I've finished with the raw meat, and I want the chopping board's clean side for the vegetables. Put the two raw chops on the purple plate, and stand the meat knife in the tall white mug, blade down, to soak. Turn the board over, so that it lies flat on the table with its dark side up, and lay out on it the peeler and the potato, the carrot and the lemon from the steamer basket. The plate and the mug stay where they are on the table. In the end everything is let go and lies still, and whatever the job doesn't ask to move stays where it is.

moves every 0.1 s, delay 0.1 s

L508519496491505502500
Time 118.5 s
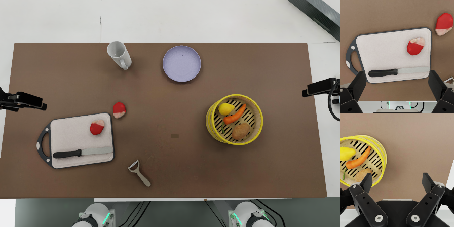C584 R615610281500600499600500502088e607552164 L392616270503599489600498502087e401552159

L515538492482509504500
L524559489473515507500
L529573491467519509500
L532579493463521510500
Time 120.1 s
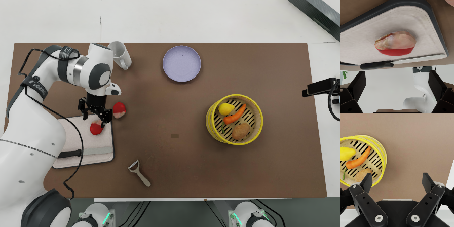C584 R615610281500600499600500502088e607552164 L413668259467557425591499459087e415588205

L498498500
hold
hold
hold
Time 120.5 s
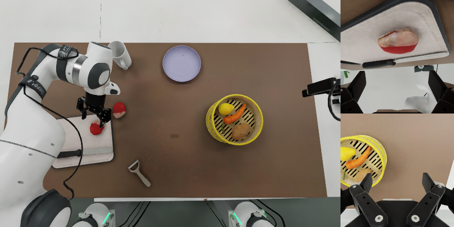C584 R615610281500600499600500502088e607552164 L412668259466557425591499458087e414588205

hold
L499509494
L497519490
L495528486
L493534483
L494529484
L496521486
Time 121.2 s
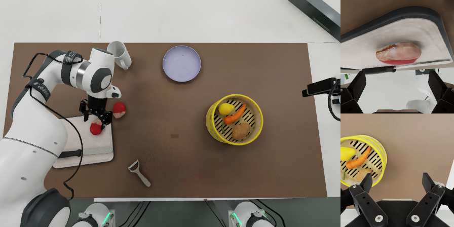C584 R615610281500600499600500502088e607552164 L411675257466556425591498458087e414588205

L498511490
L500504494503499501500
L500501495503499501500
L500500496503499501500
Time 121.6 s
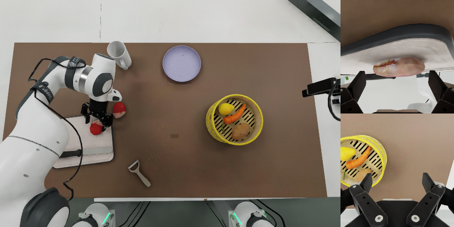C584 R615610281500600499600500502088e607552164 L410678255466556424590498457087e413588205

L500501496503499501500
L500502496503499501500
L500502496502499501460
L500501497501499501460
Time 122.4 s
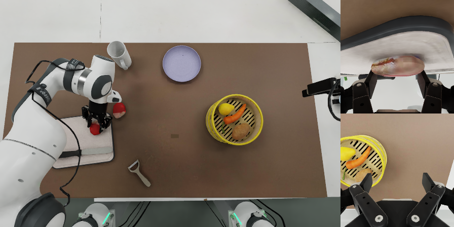C584 R615610281500600499600500502088e607552164 L410678254466557426591500458060e413585203

L501501501500500500460
L501501501
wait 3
L501489501
L501477501
L501469501
L501464501
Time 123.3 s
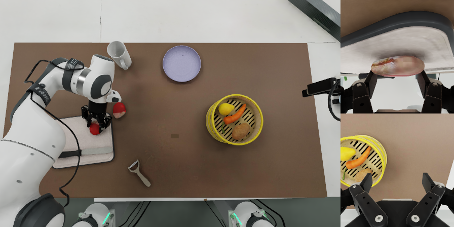C584 R615610281500600499600500502088e607552164 L410677254466557426591500458060e413584203

L501472501
L501482501
L500491500
L500496500
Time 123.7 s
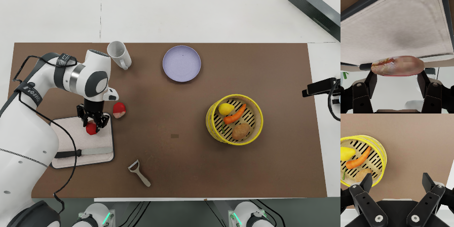C584 R615610281500600499600500502088e607552164 L410670254466558426591501459060e413582201

L500497499
L500497499
L500497500
L501498501
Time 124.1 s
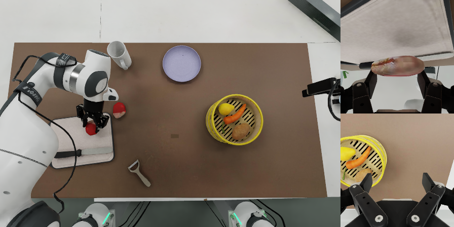C584 R615610281500600499600500502088e607552164 L410669254466558426591501459060e413582201

L501499502
L501500502
L501501502
L501502502
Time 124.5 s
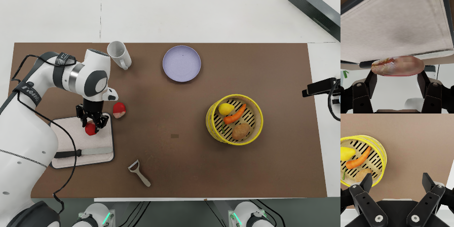C584 R615610281500600499600500502088e607552164 L410668254466557426591500458060e413582201

L501502501
L500502501
hold
hold
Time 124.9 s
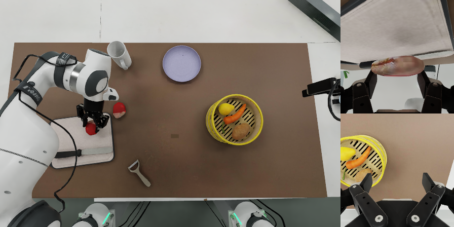C584 R615610281500600499600500502088e607552164 L410669254466557426591500458060e413582201

hold
hold
hold
L512499512499510500490
L524499523499520500490
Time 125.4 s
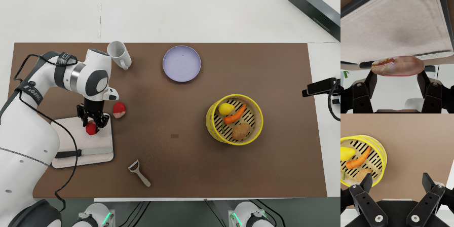C584 R615610281500600499600500502088e607552164 L411669254465557426590500457060e414583202

L540499537498532501490
L553501546498540501490
L560502551498543502490
L560503553498544501490
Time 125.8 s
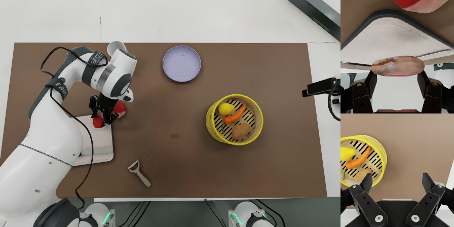C584 R615610281500600499600500502088e607552164 L421667264443556440572499430060e423589203

L558502554497543501490
L555501555497542500490
L554502557497542499490
L554503558497543498490
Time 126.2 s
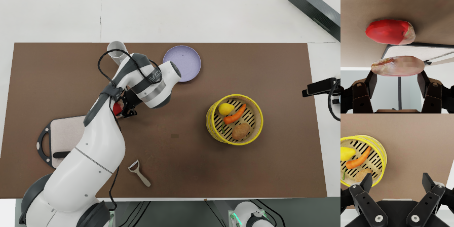C584 R615610281500600499600500502088e607552164 L439667279420553472532498405060e438598202

L554502557497544498490
L555501556497544498490
L555500554497544499490
L555501552497545500490
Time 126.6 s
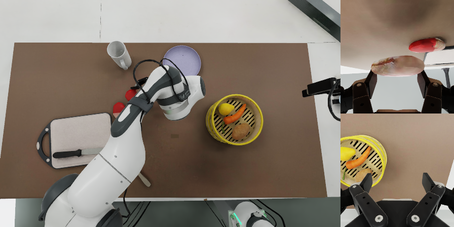C584 R615610281500600499600500502088e607552164 L457667297416553509486495401060e445601199

L554501550497545500490
L554500547496545500490
L553497544496545500490
L553494542496546500490
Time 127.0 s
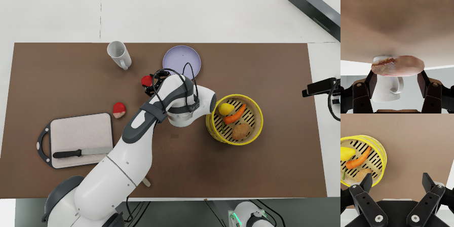C584 R615610281500600499600500502088e607552164 L476669315429553546442493419060e447601198

L553494541496546500490
L552495540495546499490
L550499537495543499490
L547502535495540499490
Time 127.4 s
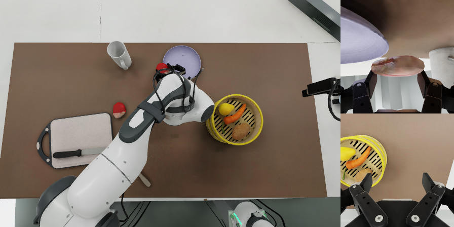C584 R615610281500600499600500502088e607552164 L494668331457554572411490455060e444599199

L538511526496532499490
L531520520497525499490
L522527512499515498490
L516530507499508497490
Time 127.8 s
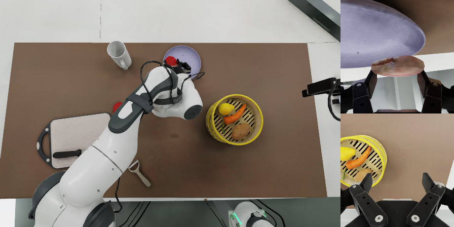C584 R615610281500600499600500502088e607552164 L503670339481556580402487485060e440601203

L512524504500504497490
L509515503500503497490
L508506503501502496490
L508499502501502496490
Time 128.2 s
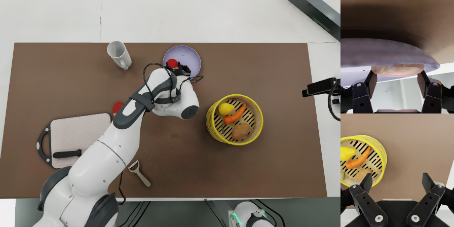C584 R615610281500600499600500502088e607552164 L505678340483557580402486490060e440606204

L507498501500501496490
L507498501500501496490
L507499500500501496490
L507500500500501496490
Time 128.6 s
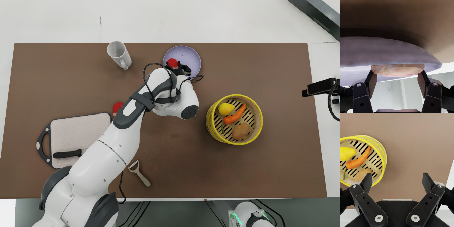C584 R615610281500600499600500502088e607552164 L505678340484557581401486490060e440607205

L505500500500501497490
L503501500
hold
hold
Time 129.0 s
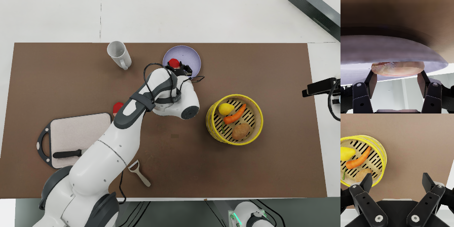C584 R615610281500600499600500502088e607552164 L507678340486557581401488491060e440607205

hold
hold
hold
hold
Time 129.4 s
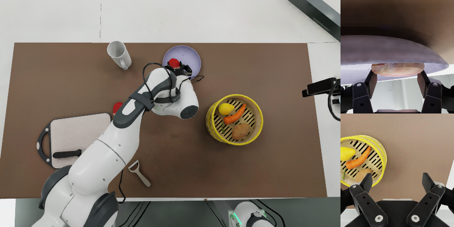C584 R615610281500600499600500502088e607552164 L507678340486557581401489491060e440607205

hold
hold
L500500500500500500514
L500500500500500500512
L500500500500500500512
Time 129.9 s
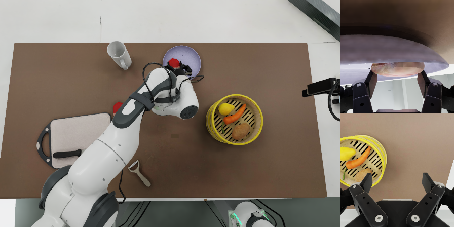C584 R615610281500600499600500502088e607552164 L507678340486557581401489491063e440607205

L500500500500500500506
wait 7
L498487498
L497475497
L486467487
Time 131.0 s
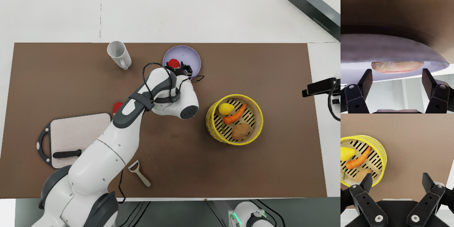C584 R615610281500600499600500502088e607552164 L507677341487557581401489491072e440606205

L475463477499500499500
L456473458497500499515
L440482443496500499515
L426492429495500499514
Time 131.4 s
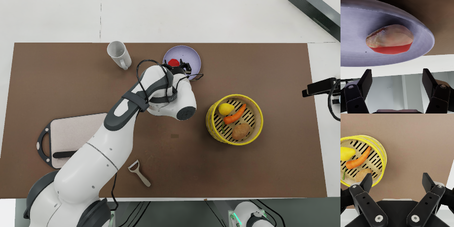C584 R615610281500600499600500502088e607552164 L504669338489556582401492492079e436597202

L417497421495499499500
L412499416495498499500
L411498414495498499500
L413497414496498499500
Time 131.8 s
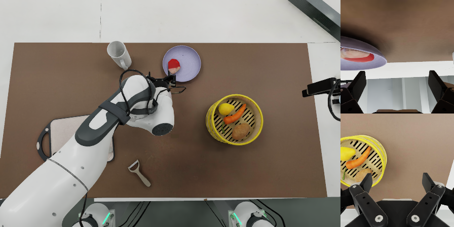C584 R615610281500600499600500502088e607552164 L486670322492559580400495493087e426577193

L414496416496498499500
L416495417496498499500
L417494419497497499500
L421493423497497498500
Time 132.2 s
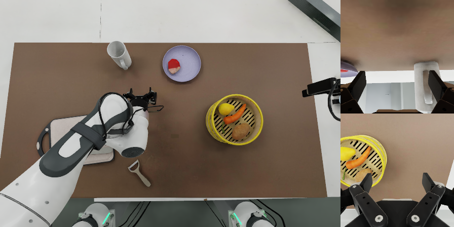C584 R615610281500600499600500502088e607552164 L464671302494562578400497494087e417563179

L425493426498497498500
L437492436499497498500
L447491446499497498500
L465490462
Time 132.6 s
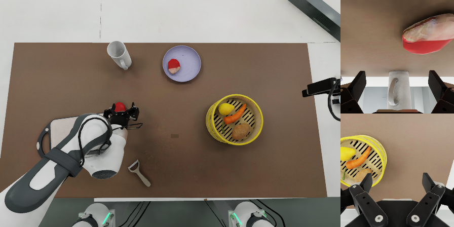C584 R615610281500600499600500502088e607552164 L445672285495565576400499494087e410555166

L478490476
L487490485
L491491490
L491492491
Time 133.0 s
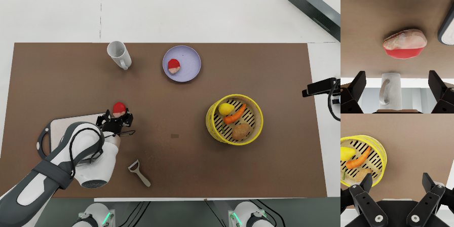C584 R615610281500600499600500502088e607552164 L440672280495565575400500493087e408553161

L492492491
L492492492
L494492493
L497494496
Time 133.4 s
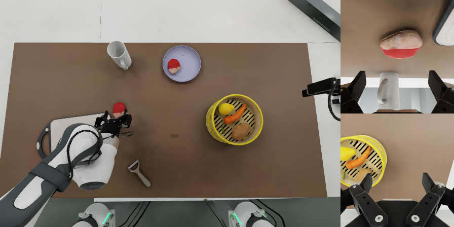C584 R615610281500600499600500502088e607552164 L439671278494565576400500492087e408553159

L499497498
hold
L502502501
L502503502
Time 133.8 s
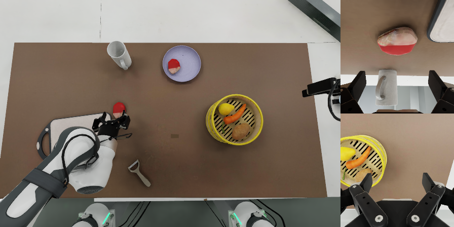C584 R615610281500600499600500502088e607552164 L438669277494564576400500492087e407552156

L502503502
L502503502
L501503502
L501503502
L501503503
L501503503
L500512507
L500522511
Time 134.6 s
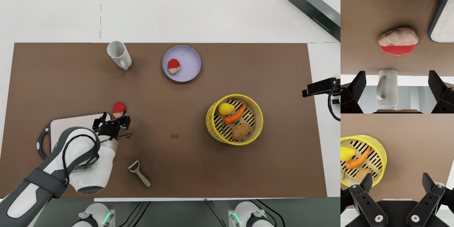C584 R615610281500600499600500502088e607552164 L438669277494564576400500492087e407552157

L500531516
L502536520
L504531519
L505524517
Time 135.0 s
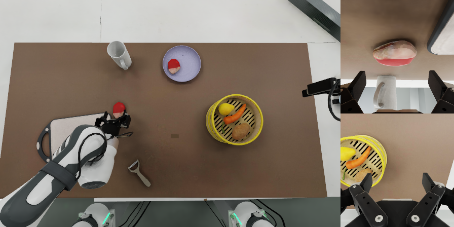C584 R615610281500600499600500502088e607552164 L437677279493564576400500491087e408554162

L505514513
L505505510
L504500507
L504498506
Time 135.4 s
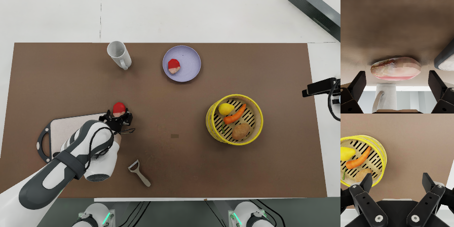C584 R615610281500600499600500502088e607552164 L437682281493565576400500491087e410556168

L503498505
L503499504
L503500503501501500460
L503501502501501500460
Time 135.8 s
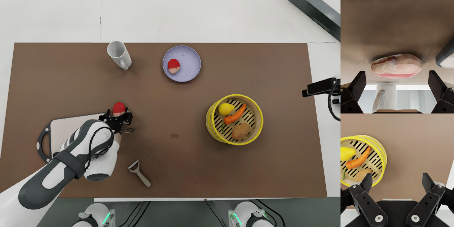C584 R615610281500600499600500502088e607552164 L437681282494565576400500492086e410556168

L502501502500500500460
L501502501500500500460
L499502501500500500460
L498502500499499500460
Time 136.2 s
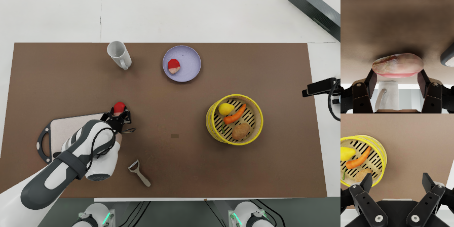C584 R615610281500600499600500502088e607552164 L438681282494564577400500492061e410556169

L498502500499499500460
L498502499
L498502499
L498502499
L498502499
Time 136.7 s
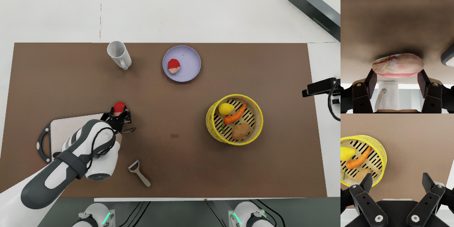C584 R615610281500600499600500502088e607552164 L438681283494564577400500492061e410556169

L498490499
L499478499
L499470498
L500462498
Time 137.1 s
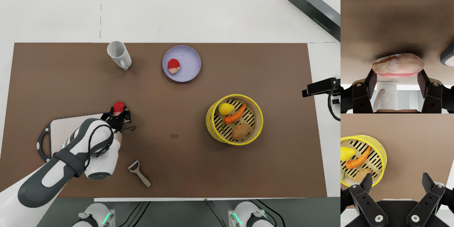C584 R615610281500600499600500502088e607552164 L438681283493565576400500490061e410556169

L499465497
L498471495
L498478493
L497484492
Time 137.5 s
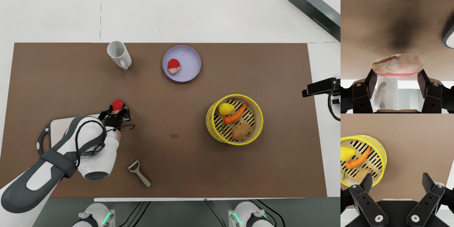C584 R615610281500600499600500502088e607552164 L438675284493565576400500491061e409555166

L497486492
L497487492
L497487492
L498489493
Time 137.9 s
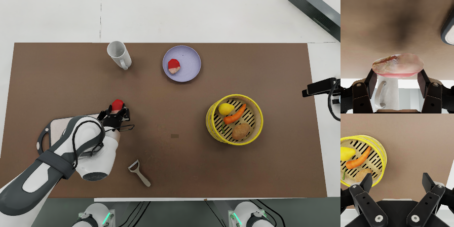C584 R615610281500600499600500502088e607552164 L438674284494565576400500491061e408555165

L499493494
L501497496
L502501499
L502503501
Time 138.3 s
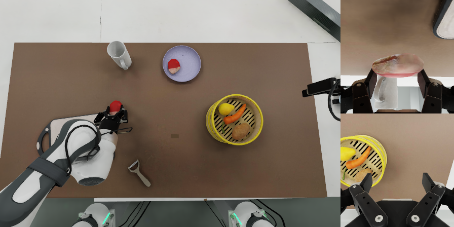C584 R615610281500600499600500502088e607552164 L437671282494565576400500492061e408553161

L501503503
L500503503
L500503503
L500503503
L500503503
L500503503
L501503503
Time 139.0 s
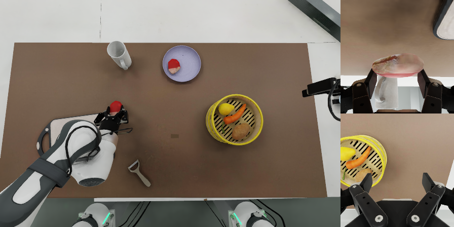C584 R615610281500600499600500502088e607552164 L438671282494565576400500492061e408553161

L501503503
L501503503
L502502503
L502501503
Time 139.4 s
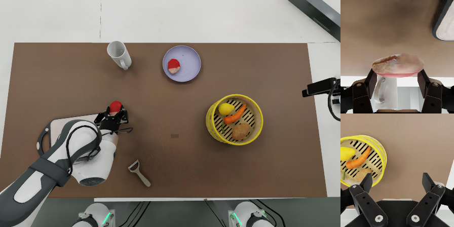C584 R615610281500600499600500502088e607552164 L437671282493565576400500491061e408553162

L502499503
L502499502
hold
hold
